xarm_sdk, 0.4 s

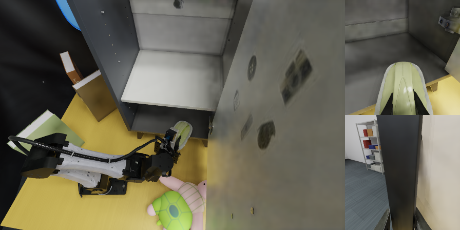R -149 -154 488, -45 89 -1, 89 45 0, 28. L 152 -10 189, 86 -46 -23, -48 -88 -2, 20. Camera -165 -6 834, 55 2 -84, 0 -100 -2
right.set_servo_cartesian([-149.0, -153.5, 488.2, 171.9, -89.6, 124.6])
right.set_gripper_position(261)
left.set_servo_cartesian([151.6, -10.3, 188.8, -174.1, -76.5, -34.3])
left.set_gripper_position(188)

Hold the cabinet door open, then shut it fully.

right.set_servo_cartesian([-151.0, -153.7, 485.1, 124.0, -89.1, 172.1])
right.set_gripper_position(0)
left.set_servo_cartesian([209.8, -23.3, 192.1, -176.5, -78.2, -29.8])
left.set_gripper_position(0)
